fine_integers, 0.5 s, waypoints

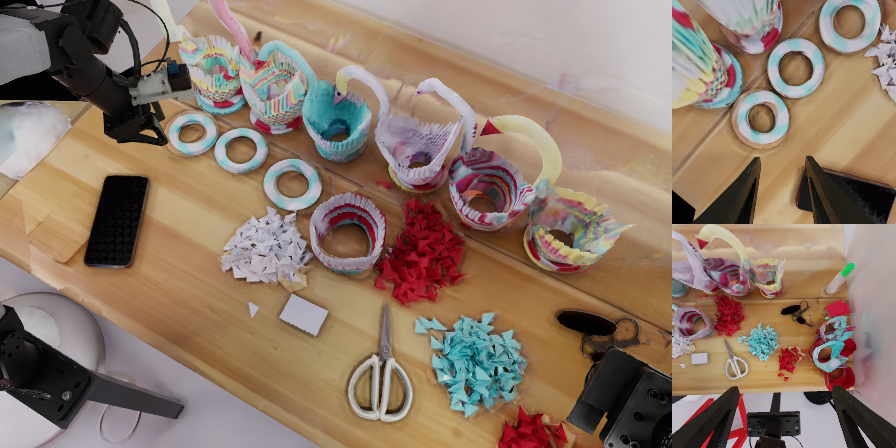R 275 -360 320, 46 -1 -89, -3 -100 0, 92. L 403 344 82, 23 -29 -93, -74 -67 3, 47. Camera 112 -144 778, 36 20 -91, 48 -88 0
27461,-35973,31973,30490,-421,7362,9220,40318,34445,8214,26764,-11729,4997,4728

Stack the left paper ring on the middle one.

27462,-35972,31975,30490,-421,7363,9220,41602,33705,6985,26325,-12243,5625,4576
